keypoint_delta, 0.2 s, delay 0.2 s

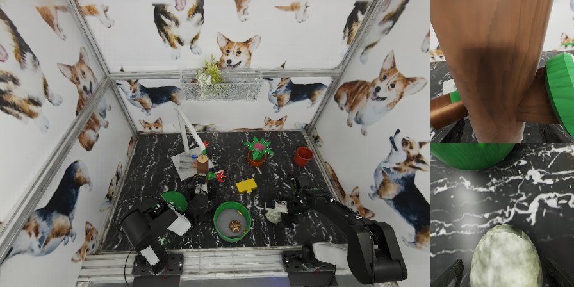R 273 853 311, -48 87 4, 9 1 100, 88. L -63 774 447, 6 15 99, 100 6 -7, 83. Camera 893, -1 75 66, 100 1 0

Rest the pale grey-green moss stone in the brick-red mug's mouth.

R500500500502500522498499479 L502491503504486502494495501
